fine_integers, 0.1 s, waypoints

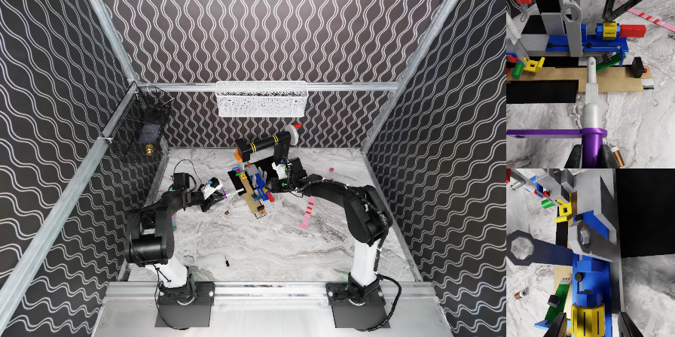R 422 -14 92, 39 60 -70, 37 -80 -48, 41. L 354 209 106, 38 -76 -53, -90 -43 -2, 16. Camera -125 62 900, 63 0 -78, 0 -100 0
42177,-1398,9212,-24320,-3291,-6690,4060,35439,20857,10634,20040,-12811,11334,1562

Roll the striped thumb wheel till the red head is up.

42064,-566,8576,-23988,-3613,-6544,3962,35479,20935,10656,20120,-12786,11216,0
